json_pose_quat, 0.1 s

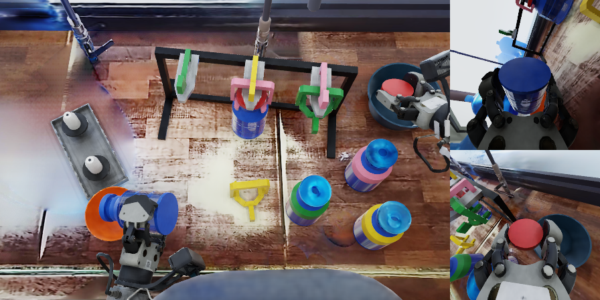R 605 -313 156, 75 53 -39, 50 -85 -18, 64. L 369 150 130, 98 -19 0, -6 -34 -94, 83. Camera 166 20 893, 38 0 -92, 0 -100 0
{"right": {"position": [0.605, -0.313, 0.156], "rotation": [0.217, -0.816, -0.173, -0.506], "gripper": 0.064}, "left": {"position": [0.369, 0.150, 0.130], "rotation": [0.348, -0.538, 0.458, -0.616], "gripper": 0.083}}

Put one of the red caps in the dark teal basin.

{"right": {"position": [0.611, -0.333, 0.135], "rotation": [0.215, -0.819, -0.162, -0.507], "gripper": 0.054}, "left": {"position": [0.369, 0.151, 0.134], "rotation": [0.325, -0.552, 0.442, -0.628], "gripper": 0.073}}
